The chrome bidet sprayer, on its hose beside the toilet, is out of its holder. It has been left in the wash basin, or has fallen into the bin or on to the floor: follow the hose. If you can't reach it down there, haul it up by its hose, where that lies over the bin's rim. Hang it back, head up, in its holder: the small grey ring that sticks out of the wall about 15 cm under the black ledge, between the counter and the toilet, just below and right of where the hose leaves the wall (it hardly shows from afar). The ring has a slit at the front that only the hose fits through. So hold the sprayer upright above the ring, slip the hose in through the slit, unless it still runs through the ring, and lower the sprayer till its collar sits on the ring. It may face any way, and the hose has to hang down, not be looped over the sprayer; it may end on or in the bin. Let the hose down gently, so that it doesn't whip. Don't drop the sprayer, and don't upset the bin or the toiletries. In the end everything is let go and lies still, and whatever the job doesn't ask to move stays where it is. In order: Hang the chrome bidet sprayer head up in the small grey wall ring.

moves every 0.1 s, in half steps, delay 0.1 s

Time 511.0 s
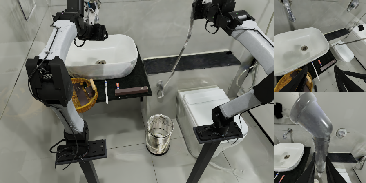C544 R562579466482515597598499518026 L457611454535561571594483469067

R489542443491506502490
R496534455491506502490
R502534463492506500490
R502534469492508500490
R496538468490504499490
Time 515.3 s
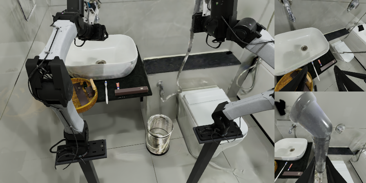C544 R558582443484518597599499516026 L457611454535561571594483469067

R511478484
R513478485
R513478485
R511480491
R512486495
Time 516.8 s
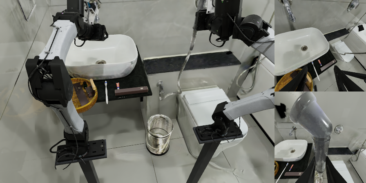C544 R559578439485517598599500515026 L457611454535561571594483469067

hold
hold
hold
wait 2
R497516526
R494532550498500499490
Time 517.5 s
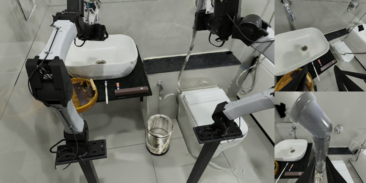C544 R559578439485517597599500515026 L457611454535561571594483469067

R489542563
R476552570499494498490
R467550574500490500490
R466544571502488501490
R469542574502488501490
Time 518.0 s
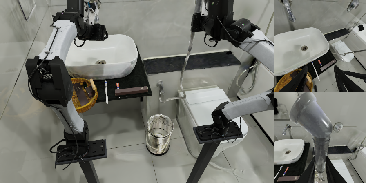C544 R560587451490521597599499510026 L457611454535561571594483469067

R473538574505488504490
R477530568507490504490
R474536570507490504490
R474538572505490504490
R477534568507490504490
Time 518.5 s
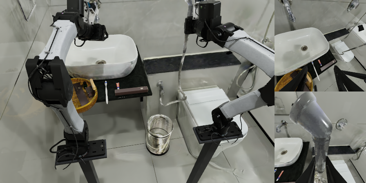C544 R557597465489524597599499512026 L457611454535561571594483469067

R481540569507492504490
R481544567507492504490
R483540562507492504490
R485546560508494502490
R486550558510494503490
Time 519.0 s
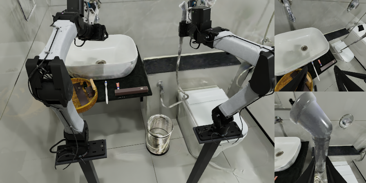C544 R555608478488526596599499512026 L457611454535561571594483469067

R488548553510494503490
R490554551509494505490
R491556549509494505490
R493544540511494505490
R494550538512494503490
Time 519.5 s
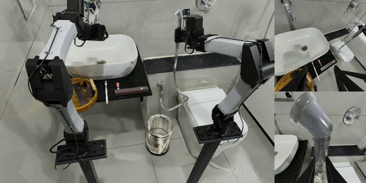C544 R554622487488527595599499512026 L457611454535561571594483469067

R494554536512494503490
R495544532512494503490
R496554530510494503490
R496558528509494505490
R496548522511496505490
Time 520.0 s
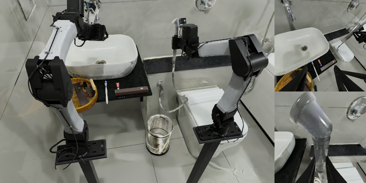C544 R553635494488528595599499513026 L457611454535561571594483469067

R497558520510496503490
R497560518510496503490
R500550516511496505490
R502558515510496503490
R502560515511496505490
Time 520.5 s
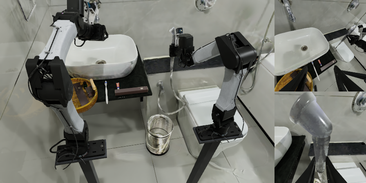C544 R552650497488528595599499513026 L457611454535561571594483469067

R502550515511496505490
R501558513510494503490
R501560513510494503490
R501548511512494503490
R503558511510496503490
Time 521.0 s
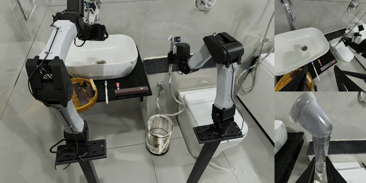C544 R552664501488528595599499513026 L457611454535561571594483469067

R503562511510496503490
R504552509510496503490
R503558511508496502490
R502556515510496503490
R502534515511496505490
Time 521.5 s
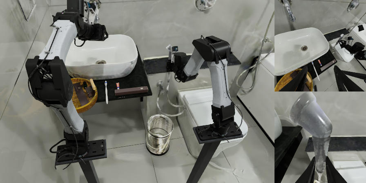C544 R551680502487529595599499513026 L457611454535561571594483469067

R502536517512496503490
R503536518512496503490
R500546521512496503490
R504562516508496502490
R505568512506496502490
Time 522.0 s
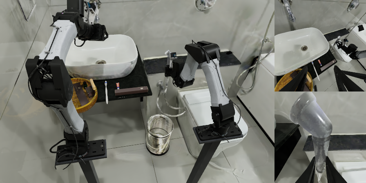C544 R550692506487527595599500513026 L457611454535561571594483469067

R505566514508496502490
R505558514508496502490
R505548512508496502490
R506538508508498502490
R507520504508498500490
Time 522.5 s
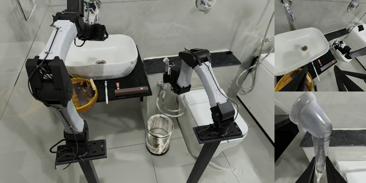C544 R550706509486527595599501514026 L457611454535561571594483469067

R508518502506498500490
R510516501
R510520501
R511522497
R509518498
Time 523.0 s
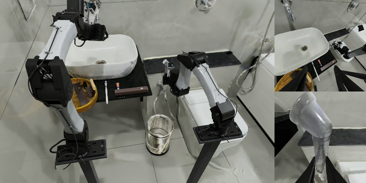C544 R550711510486526595599500514026 L457611454535561571594483469067

R506510502506498502490
R506508502506498502490
R508508500506498502490
R509506496
R510504494
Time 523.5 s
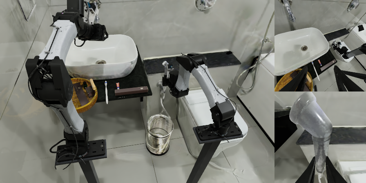C544 R549714511487526596599500514026 L457611454535561571594483469067

R510500494
R509498496
R509498496
R509498496
R507498496
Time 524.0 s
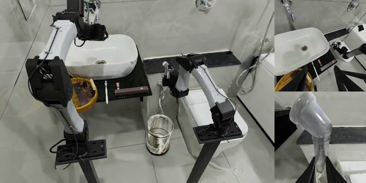C544 R550715511487526596599500514026 L457611454535561571594483469067

R504498495
R500500494
R498504491
R500506494
R499506496
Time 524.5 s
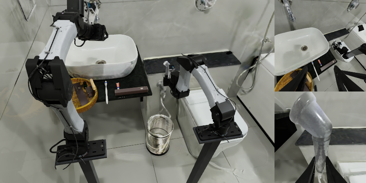C544 R551714511486523596599500514026 L457611454535561571594483469067

R501504498
R501504498
R501504498
hold
hold
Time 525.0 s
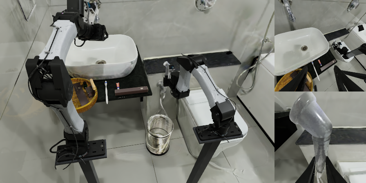C544 R551714510486524596599500514026 L457611454535561571594483469067

hold
hold
hold
hold
hold
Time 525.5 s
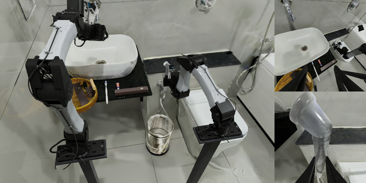C544 R551714510486524596599500514026 L457611454535561571594483469067

hold
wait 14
R499508512
R498516522504500501490
R493522533
R494518536506500502490
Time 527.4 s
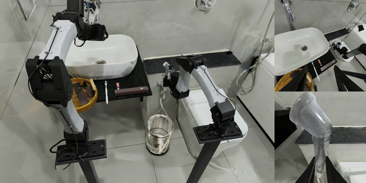C544 R551716511486524596599500514026 L457611454535561571594483469067

R496508530
R494500528506498502490
R493498527508498502490
R493498527508498500490
R493500525506498500490
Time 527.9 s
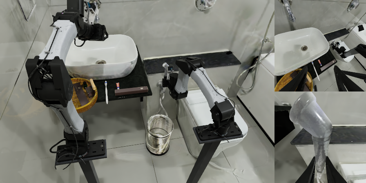C544 R550720515486523596599501514026 L457611454535561571594483469067

R494498523506498500490
R493496525506500502490
R494494521506500502490
R497492518506500502490
R498488514506500500490
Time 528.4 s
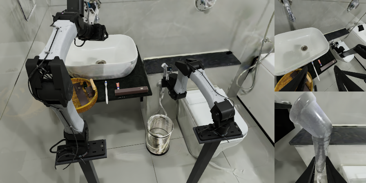C544 R549723518485522596599501515026 L457611454535561571594483469067

R499488512506500500490
R499486512506500500490
R501486513506500502490
R501486513
R502488509
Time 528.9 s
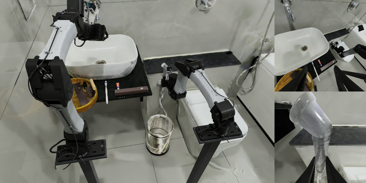C544 R549722518484521597599501516026 L457611454535561571594483469067

R501492504
R498496501
R496496499
R496496499
R498496499
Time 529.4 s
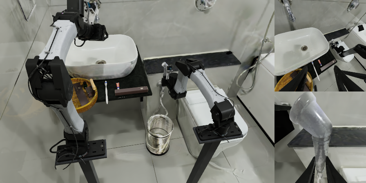C544 R549722519485520597599500515026 L457611454535561571594483469067

R498496499
R500496500
R500496500
hold
hold
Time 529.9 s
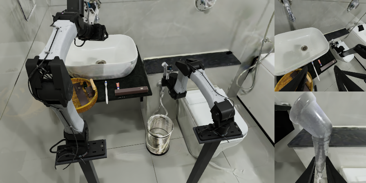C544 R549722519485520597599500515026 L457611454535561571594483469067

hold
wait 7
R500506500
R498512499
R498516501
R498520501
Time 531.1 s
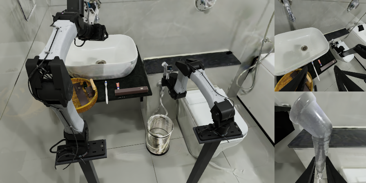C544 R549721519485519597599501515026 L457611454535561571594483469067

R498522501
R498522501
R499516502
R499512502
R499506502
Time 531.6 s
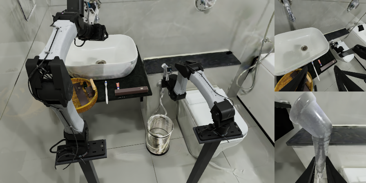C544 R549724519485519597599501515026 L457611454535561571594483469067

R499504504
R499504502
R499506502
R499506502
R500506500
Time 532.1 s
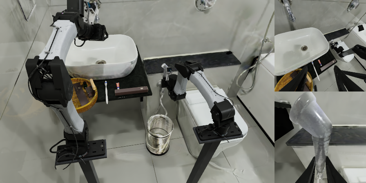C544 R549724520485519597599501515026 L457611454535561571594483469067

hold
hold
R500508500
R500514500
R500516500500502500490
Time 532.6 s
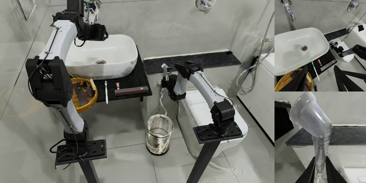C544 R549725520485519597599501515026 L457611454535561571594483469067

R501518496502502499490
R502518494
R500512494504500499490
R499510496506500500490
R499510496506500500490
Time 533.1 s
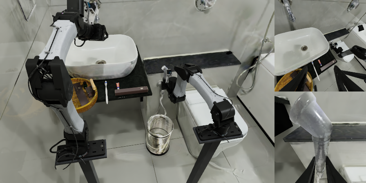C544 R549729519485518597599501515026 L457611454535561571594483469067

R499510496506500500490
R500510494
R499510496
R497508497505500497490
R499510498
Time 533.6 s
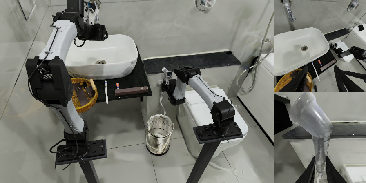C544 R550732519485516598599502515026 L457611454535561571594483469067

R498512499
R498512499
R498514499
R498514499
R498512499
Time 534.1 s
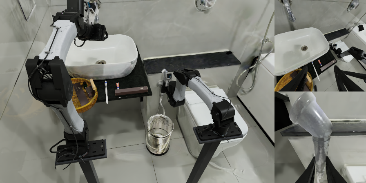C544 R550735519485515598599502515026 L457611454535561571594483469067

R498512499
R498514499
R498514499
R500516500
R500516500
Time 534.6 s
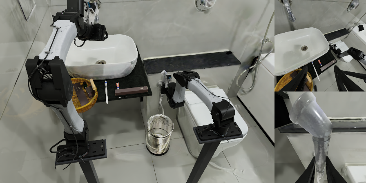C544 R549738519484514598599502515026 L457611454535561571594483469067

R500514500
R500516500
R499516502
R499516502
R499516502
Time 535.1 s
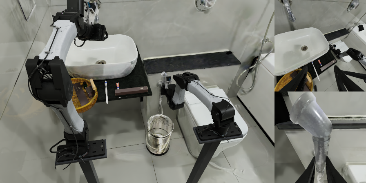C544 R549741519484514598599502516026 L457611454535561571594483469067

R499518502
R499518502
R499518502
R499518502
R501518504
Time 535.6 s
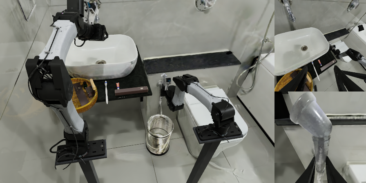C544 R549744518484513598599502516026 L457611454535561571594483469067

R501522504
R501524504
R501524502
R501524502495502496490
R501528502495502496490
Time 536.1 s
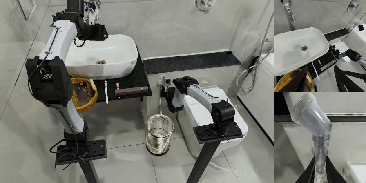C544 R549746519484511598599501516026 L457611454535561571594483469067

R500500500500500500490
R500500500
hold
hold
R500500500498500499514
R500500500498500499509
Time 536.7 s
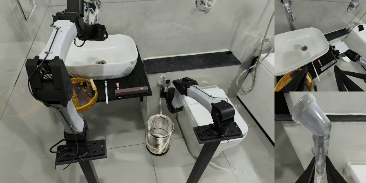C544 R549747519484510598599501516026 L457611454535561571594483469067

R500500500498500499508
R500512500494500498500
R501518498491500495500
R500516500491500495500
R500516500491500495500
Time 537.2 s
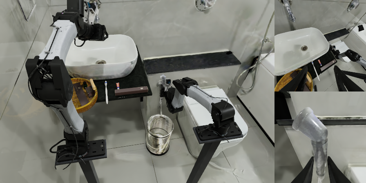C544 R549745519484507598599502516035 L457611454535561571594483469067

R501510496493500496528
R503504488492500498528
R507502469481502495521
R511498453471502494507
R512488441466502495509
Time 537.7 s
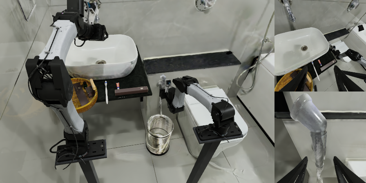C544 R550748514485518597599500515067 L457611454535561571594483469067

R510480443472502496506
R506486450478500498500
R505500452480500499507
R506508454482500497507
R503508457484500498500
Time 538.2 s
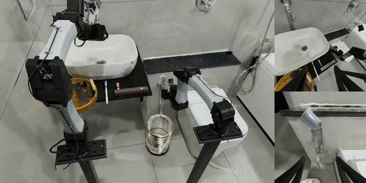C544 R554743504486535593599500514078 L457611454535561571594483469067

R501502467488500499500
R499498475490500499500
R500498479492500500500
R500500479492500500500
R498502479492500498500
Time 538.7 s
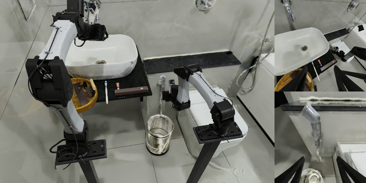C544 R555743498487542590599500514080 L457611454535561571594483469067

R498504477492500498500
R497502482
R497502489
R497504495
R497504497
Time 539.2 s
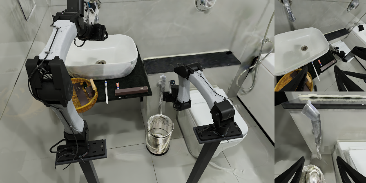C544 R556743496487545588599500514080 L457611454535561571594483469067

R497504495
R497504497
R497504497
hold
hold
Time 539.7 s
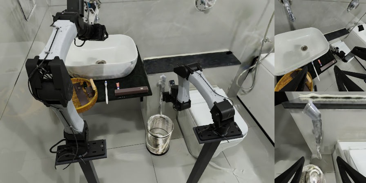C544 R555743495487545588599500514080 L457611454535561571594483469067

hold
hold
hold
hold
hold
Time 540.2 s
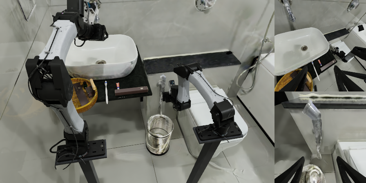C544 R555743495488545588599500514080 L457611454535561571594483469067

hold
hold
hold
hold
hold
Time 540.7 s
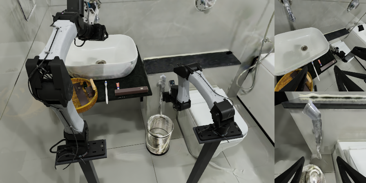C544 R555743495488545588599500514080 L457611454535561571594483469067

hold
hold
hold
hold
hold
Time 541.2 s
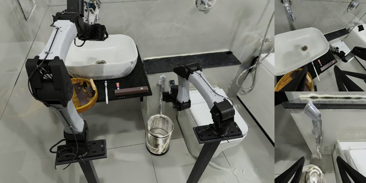C544 R555743495488545588599500514080 L457611454535561571594483469067

done
